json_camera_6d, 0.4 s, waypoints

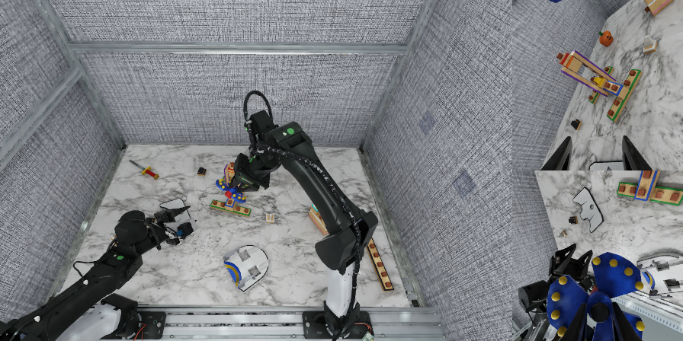R -57 44 714, -60 51 62, 80 47 39, 23. L -210 141 800, 64 -35 68, 32 93 18, 47. Camera 869, 1 -64 -77
{"right": {"position": [-0.057, 0.044, 0.714], "rotation": [0.094, -0.725, 0.683, 0.795, 0.467, 0.387], "gripper": 0.023}, "left": {"position": [-0.210, 0.141, 0.800], "rotation": [0.698, -0.104, -0.709, 0.322, 0.929, 0.180], "gripper": 0.047}}

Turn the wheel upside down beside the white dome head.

{"right": {"position": [-0.042, 0.071, 0.731], "rotation": [0.198, -0.386, 0.901, 0.683, 0.713, 0.156], "gripper": 0.000}, "left": {"position": [-0.155, 0.125, 0.788], "rotation": [0.565, 0.330, -0.756, 0.162, 0.854, 0.494], "gripper": 0.046}}
